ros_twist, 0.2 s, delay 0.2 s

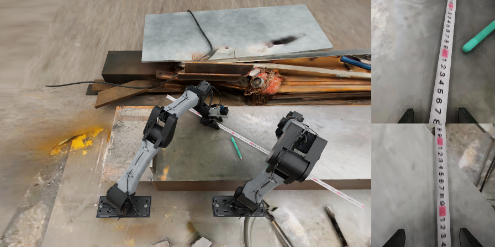R 186 -485 38, -30 -49 -82, -82 58 -4, 58. L 378 -184 14, -34 -70 -63, -91 42 2, 47. Camera -97 -7 871, 49 -1 -87, -1 -100 1

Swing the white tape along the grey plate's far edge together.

right_twist: {linear: {x: 0.000, y: 0.002, z: -0.027}, angular: {x: -0.01, y: -0.01, z: 0.01}}
right_gripper: {position: 0.058}
left_twist: {linear: {x: -0.002, y: -0.001, z: -0.026}, angular: {x: 0.03, y: 0.03, z: 0.01}}
left_gripper: {position: 0.046}
